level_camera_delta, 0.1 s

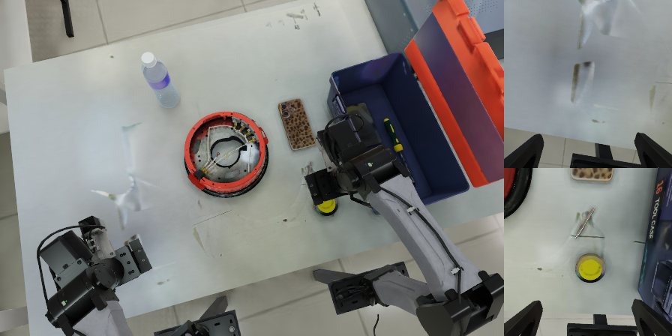R 186 797 168, -3 99 11, 95 0 31, 89. L -285 787 -8, -10 97 22, 89 -1 45, 89. Camera 949, 0 97 25, 100 0 0

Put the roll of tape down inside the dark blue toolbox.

R488510494510504503501 L500500500500500500501
